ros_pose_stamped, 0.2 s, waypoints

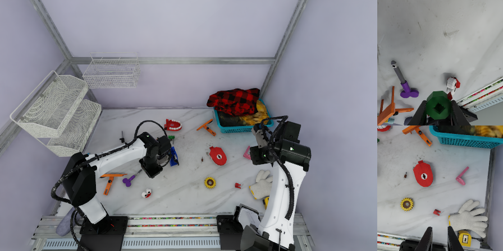R 216 -346 287, 49 7 -87, 16 -99 1, 18. L 203 107 109, -10 13 -99, -75 -66 -1, 29. Camera -105 -70 883, 62 -1 -79, -1 -100 1
right_pose: {position: {x: 0.2155, y: -0.3462, z: 0.2871}, orientation: {x: -0.963, y: -0.080, z: -0.257, w: 0.015}}
right_gripper: {position: 0.0184}
left_pose: {position: {x: 0.2029, y: 0.1065, z: 0.1085}, orientation: {x: -0.907, y: 0.412, z: 0.075, w: 0.040}}
left_gripper: {position: 0.0287}

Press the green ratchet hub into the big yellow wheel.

right_pose: {position: {x: 0.2143, y: -0.3444, z: 0.2904}, orientation: {x: -0.962, y: -0.083, z: -0.259, w: 0.021}}
right_gripper: {position: 0.0179}
left_pose: {position: {x: 0.2173, y: 0.0618, z: 0.1115}, orientation: {x: -0.902, y: 0.428, z: 0.043, w: 0.031}}
left_gripper: {position: 0.0000}
